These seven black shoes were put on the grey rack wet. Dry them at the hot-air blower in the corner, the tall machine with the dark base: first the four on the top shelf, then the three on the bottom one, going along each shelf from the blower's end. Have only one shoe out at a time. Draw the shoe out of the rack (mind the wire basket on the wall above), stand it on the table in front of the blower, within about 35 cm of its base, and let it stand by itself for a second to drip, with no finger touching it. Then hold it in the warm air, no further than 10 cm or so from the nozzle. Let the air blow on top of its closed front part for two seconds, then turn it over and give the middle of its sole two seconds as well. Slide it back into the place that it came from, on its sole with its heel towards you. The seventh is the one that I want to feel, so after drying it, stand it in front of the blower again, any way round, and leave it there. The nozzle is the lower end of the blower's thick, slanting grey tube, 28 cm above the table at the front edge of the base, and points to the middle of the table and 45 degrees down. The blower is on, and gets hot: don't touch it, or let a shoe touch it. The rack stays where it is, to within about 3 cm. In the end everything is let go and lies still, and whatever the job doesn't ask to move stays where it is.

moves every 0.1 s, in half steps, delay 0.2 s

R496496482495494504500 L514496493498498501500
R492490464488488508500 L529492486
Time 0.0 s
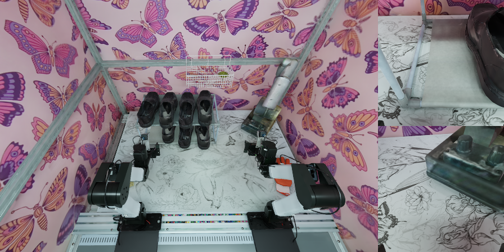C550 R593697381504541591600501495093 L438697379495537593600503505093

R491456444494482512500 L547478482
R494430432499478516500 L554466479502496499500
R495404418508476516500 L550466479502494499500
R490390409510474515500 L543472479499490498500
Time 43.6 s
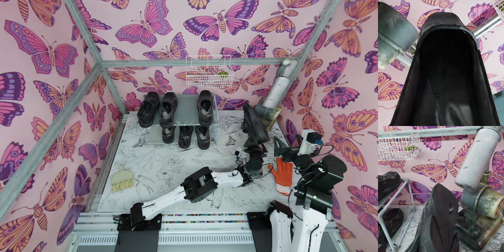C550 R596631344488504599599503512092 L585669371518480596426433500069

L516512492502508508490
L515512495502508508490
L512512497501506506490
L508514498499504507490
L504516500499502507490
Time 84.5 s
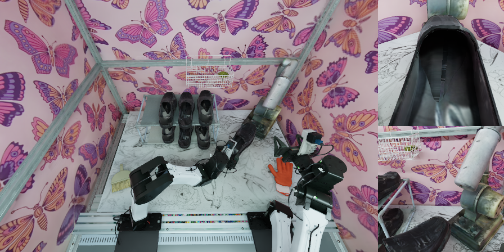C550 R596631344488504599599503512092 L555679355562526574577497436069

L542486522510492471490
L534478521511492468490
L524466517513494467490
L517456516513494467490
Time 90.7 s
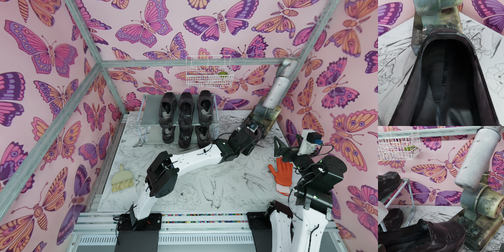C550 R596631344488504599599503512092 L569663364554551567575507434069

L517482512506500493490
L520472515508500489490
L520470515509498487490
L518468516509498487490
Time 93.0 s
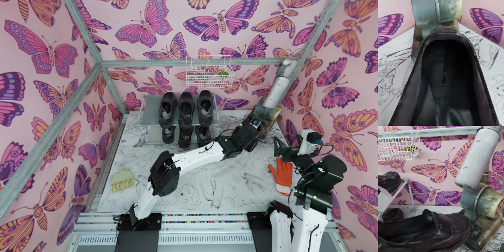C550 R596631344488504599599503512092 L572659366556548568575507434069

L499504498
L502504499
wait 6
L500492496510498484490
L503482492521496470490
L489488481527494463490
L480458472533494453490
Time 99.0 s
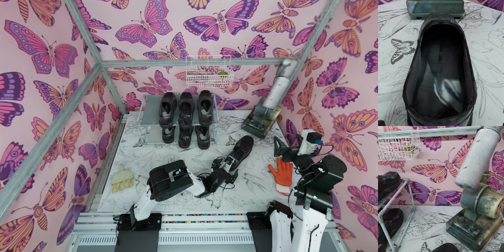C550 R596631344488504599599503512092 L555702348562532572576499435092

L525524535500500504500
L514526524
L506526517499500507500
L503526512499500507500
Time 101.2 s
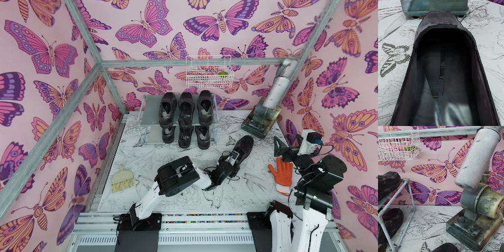C550 R596631344488504599599503512092 L561706356561534572576501435068

L507360514506498488490
L501336511501498497490
L509310514499498503490
L518292520500500504490
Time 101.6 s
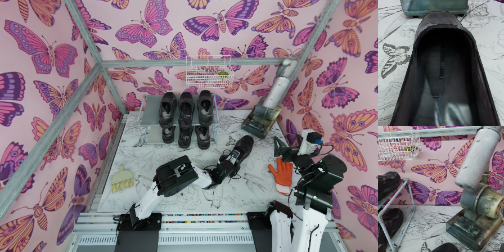C550 R596631344488504599599503512092 L561704356560538571576502435068

L530298526499502503490
L525318526499502503490
L514360520495502509490
L507392514492502515490
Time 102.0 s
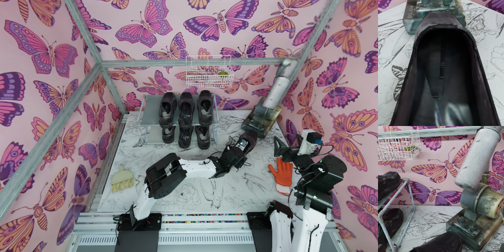C550 R596631344488504599599503512092 L566684360557546568575506434068

L517390521497502504490
L532384529503502492490
L524410522506502488490
L511428515507500488490
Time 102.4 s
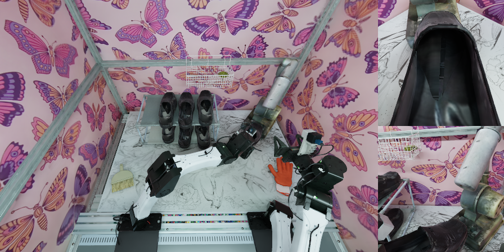C550 R596631344488504599599503512092 L570670363554553565573508432068

L503440505507498488490
L503440505509498487490
L506432508511498481490
L510426511512498479490
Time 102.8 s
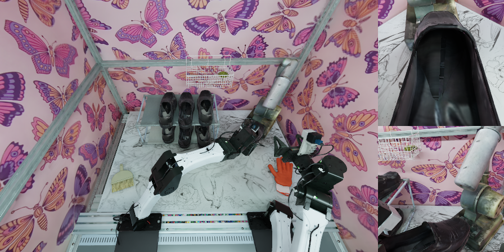C550 R596631344488504599599503512092 L571668364553556563572508431068

L511426510512498479490
L509428509513498481490
L506434508511498481490
L503448505509498487490
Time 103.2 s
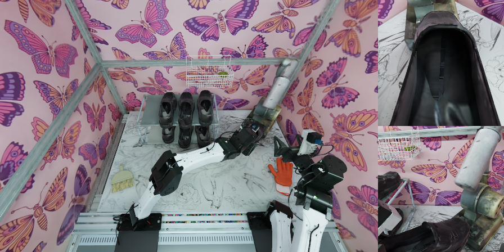C550 R596631344488504599599503512092 L571667364554555563572508431068

L496462502505498491490
L494470501504498494490
L494476501
L496486502
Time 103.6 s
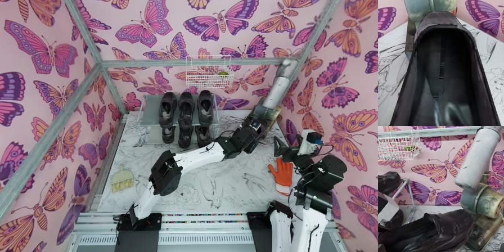C550 R596631344488504599599503512092 L573663365557550565573506431068

hold
L498510501
L498512501
L500512500
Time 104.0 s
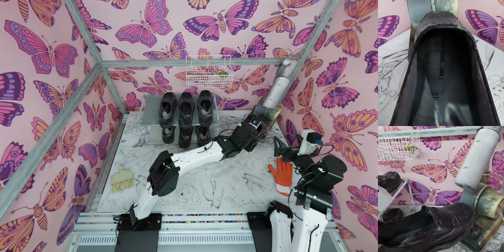C550 R596631344488504599599503512092 L572658365558547566573505432068

L500512500
L500512500
L500512500
L500512500
L500512500
L500512500
L500512500
L500510500
L499510498
L500510500
L500508500
L500508500
L500508500
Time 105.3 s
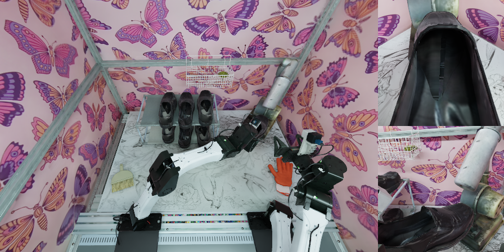C550 R596631344488504599599503512092 L572659365558548566573505432068

L500508500
L502508499
L502506499
L500508500
L500506500
L502506499
L500506500
L508494507495484471490
L516480515490466441490
L518492514480452412490
L519496511475444392490
L524506504473444378490
L529512500471446370490
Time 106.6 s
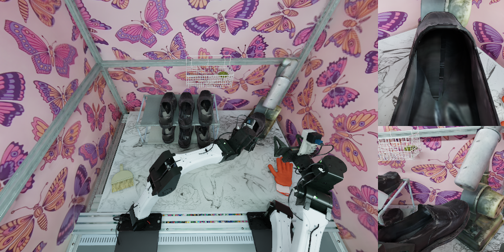C550 R596631344488504599599503512092 L572662368556540573582485445068

L531514501471450363490
L526514503472454361490
L520508506473460360490
L517502503474464362490
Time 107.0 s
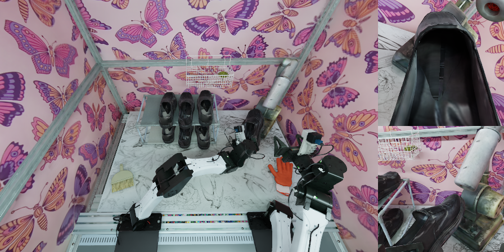C550 R596631344488504599599503512092 L576668368551521583571435473068

L521494501476470361490
L526482499478474360490
L529466495481482358490
L527462492483486357490
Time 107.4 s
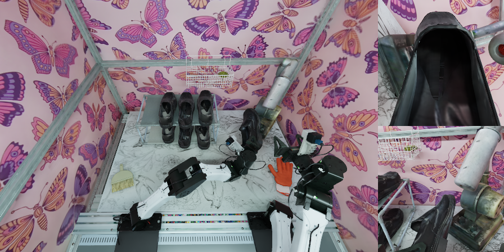C550 R596631344488504599599503512092 L579675370540504591525403494068

L526464490487494365490
L528472489488498373490
L527486487492504404490
L526496485496508431490
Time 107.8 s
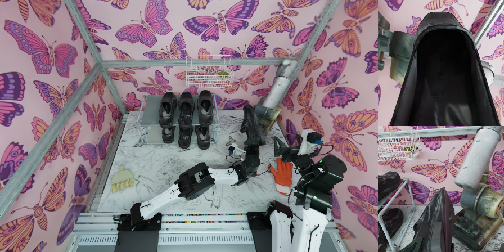C550 R596631344488504599599503512092 L583671371526487596459409499068

L524502484497510461490
L524502484500512480490
L524504484501512493490
L525502484502514499490
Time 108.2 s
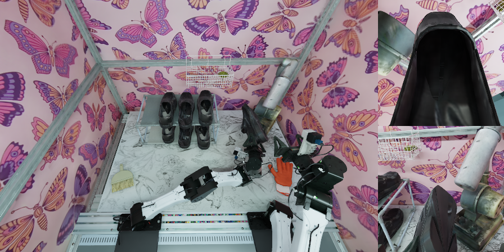C550 R596631344488504599599503512092 L583670371517481597429429499068

L528504484503514501490
L530506484502514504490
L528504484503514505490
L525504488503512505490
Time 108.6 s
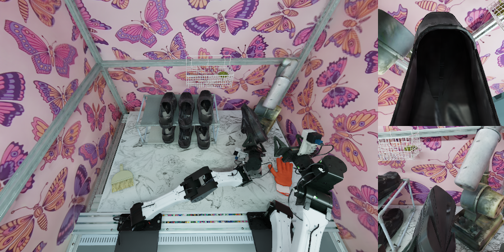C550 R596631344488504599599503512092 L583670371516481597426432499068

L521506492503510505490
L513506498500506504490
L505506502
L500502504
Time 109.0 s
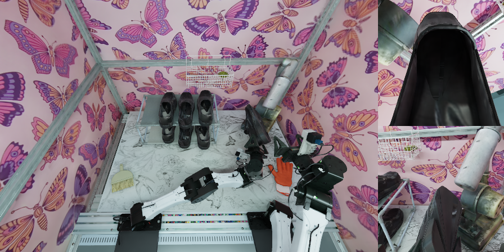C550 R596631344488504599599503512092 L586670369521480596427432502068

L495498504
L495498503
L495496503
L495496503
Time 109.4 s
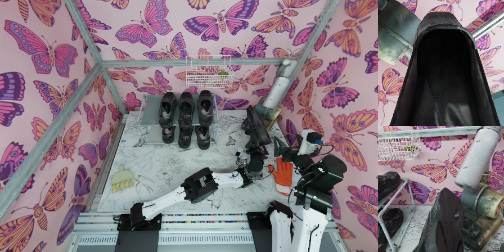C550 R596631344488504599599503512092 L587671369523481595428430504068

L495496503
L495496503
L496496500
L496496500
L496496500
L496496502
L496496502
L496498500
L497498499
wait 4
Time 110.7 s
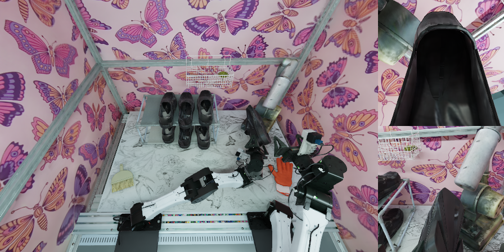C550 R596631344488504599599503512092 L587671369523481596428431503068

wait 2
L485484501505496506490
L471470499510494511490
L447454496512488525490
L430426493514486533490
L400376494515482541490
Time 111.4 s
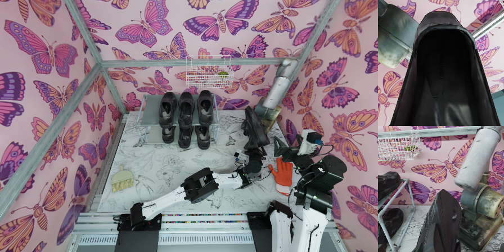C550 R596631344488504599599503512092 L585674369522481596432427502068

L374342496519478549490
L354332496519476555490
L346342498518476562490
L345370496512474572490
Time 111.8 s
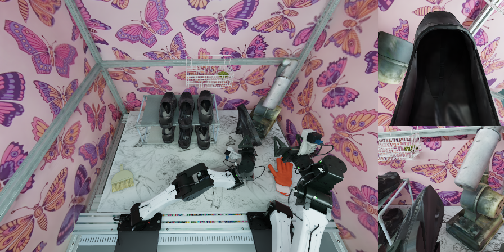C550 R596631344488504599599503512092 L572665367521483596454411495068

L349398494506474579490
L347426495500472589490
L345446496494470596490
L336468500488466605490
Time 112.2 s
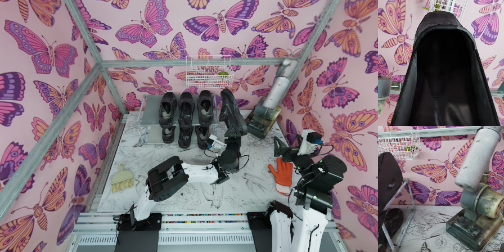C550 R596631344488504599599503512092 L547641366515481597482403484068

L329484504483462610490
L323502504477458615490
L320516503470456618490
L318530500462456620490
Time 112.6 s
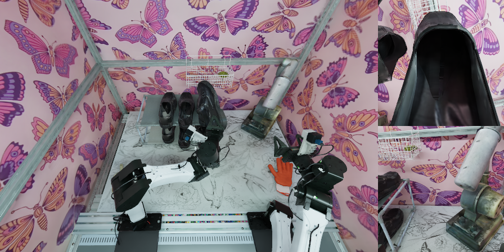C550 R596631344488504599599503512092 L519630365504488599524404487068

L318538498457458620490
L316548494450460619490
L315556493443462618490
L319564493435468615490
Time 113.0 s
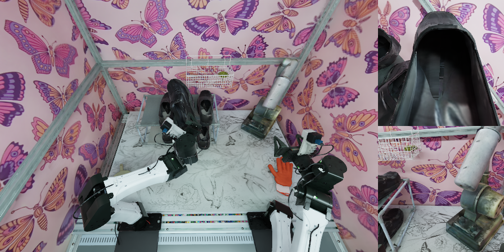C550 R596631344488504599599503512092 L490627365486497599565424507068

L323570491427474612490
L343580506423490599490
L363586519419504585490
L404580554433524559490
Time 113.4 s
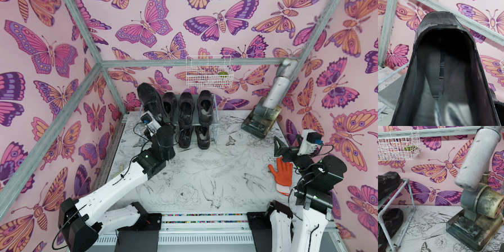C550 R596631344488504599599503512092 L459629365465510593587465536068

L443566580448540536490
L479540601472550516490
L502522612489556505490
L512506605504554500490
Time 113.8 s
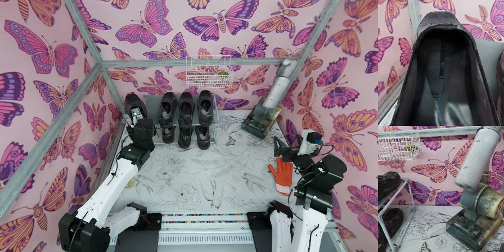C550 R596631344488504599599503512092 L439642373464531588593501538068

L511486599515548499490
L513468587522542500490
L511458579527536501490
L507460572525534501490
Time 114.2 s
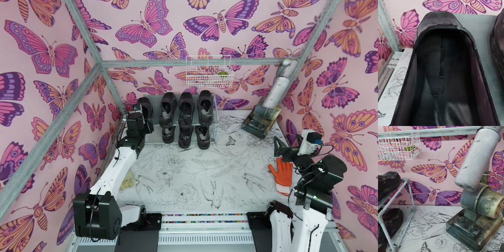C550 R596631344488504599599503512092 L437653386485541590599502516068

L502458570526530503490
L496466557523520502490
L496478544520512504490
L499488525515506504490
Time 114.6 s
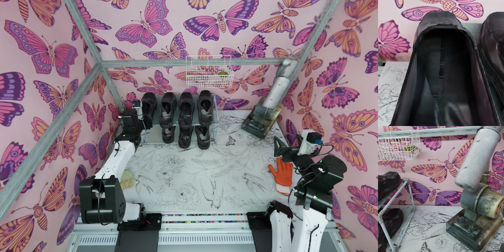C550 R596631344488504599599503512092 L437655396499538592600500502068

L498498514511502504490
L495530503497500504490
L493564494484498503490
L491576491477498502526
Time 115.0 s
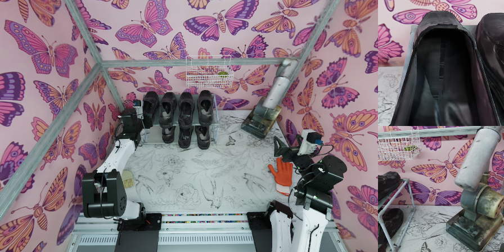C550 R596631344488504599599503512092 L437656398503537593600499497068

L493588486472498502526
L493590470470498501523
L492592455470498501500
L483586431471496505500
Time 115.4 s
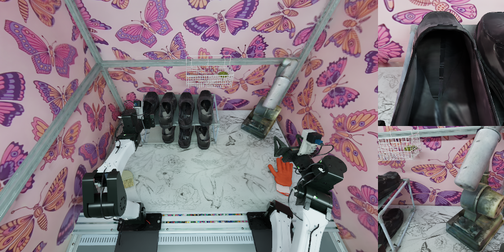C550 R596631344488504599599503512092 L438657398503537593600500497092

L475572410473492508500
L481556385481484516500
L489554370484478523500
L545574377488480521500
